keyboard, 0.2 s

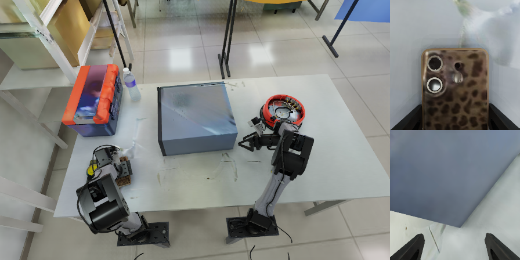R 231 884 500, -84 49 24, 51 54 67, 75. L -373 941 371, -12 91 40, 96 0 29, 74. Camera 956, -1 84 54, 100 1 0

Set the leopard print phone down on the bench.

L> x6
